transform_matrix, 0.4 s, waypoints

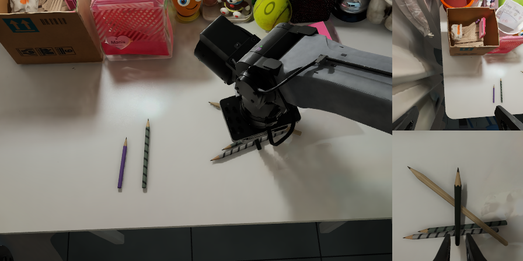R 257 -53 37, 8 2 -100, 31 -95 0, 21. L 273 352 308, 47 -2 -88, -2 -100 1, 95. Camera 0 -5 709, 35 6 -93, 2 -100 -6
right matrix: 0.947 0.310 0.081 0.257 0.310 -0.951 0.021 -0.053 0.084 0.005 -0.996 0.037; gripper: 0.021
left matrix: 0.883 -0.015 0.470 0.273 -0.008 -1.000 -0.017 0.352 0.470 0.011 -0.883 0.308; gripper: 0.095

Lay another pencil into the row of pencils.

right matrix: 0.949 0.305 0.079 0.261 0.304 -0.952 0.024 -0.051 0.083 0.001 -0.997 0.021
